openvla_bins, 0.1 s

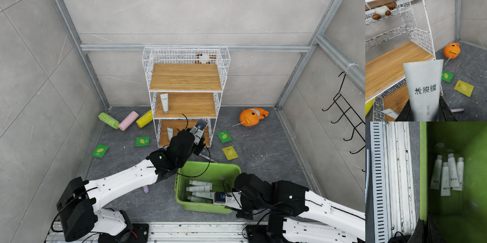R 167 316 679, -50 47 73, 9 -81 58, 3. L 67 39 738, 47 -48 74, 82 55 -16, 28. Camera 883, 0 -65 -76

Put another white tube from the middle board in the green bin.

128 128 128 128 128 128 0 127 139 126 121 130 140 0
